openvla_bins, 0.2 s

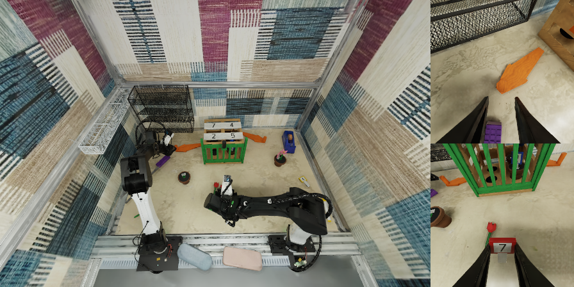R 46 237 845, -4 -25 97, 100 7 6, 37. L -281 27 1068, 38 -2 92, 87 36 -35, 41. Camera 897, -2 -64 -77

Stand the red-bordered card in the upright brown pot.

106 128 130 143 126 119 0 128 128 128 128 128 128 115
